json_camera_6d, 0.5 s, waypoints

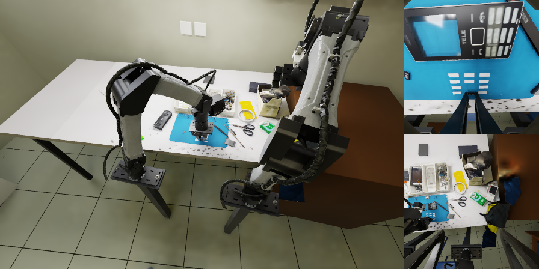R 284 -148 548, 10 17 98, 98 18 -13, 93. L -2 20 787, 1 62 79, 99 11 -10, 14. Camera 654, 0 -61 -79
{"right": {"position": [0.284, -0.148, 0.548], "rotation": [0.196, -0.969, 0.152, 0.976, 0.177, -0.129], "gripper": 0.093}, "left": {"position": [-0.002, 0.020, 0.787], "rotation": [0.147, -0.779, 0.609, 0.989, 0.109, -0.099], "gripper": 0.014}}

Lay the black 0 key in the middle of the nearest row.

{"right": {"position": [0.284, -0.148, 0.547], "rotation": [0.196, -0.969, 0.152, 0.976, 0.177, -0.128], "gripper": 0.093}, "left": {"position": [-0.005, 0.019, 0.786], "rotation": [0.147, -0.782, 0.605, 0.989, 0.114, -0.093], "gripper": 0.009}}
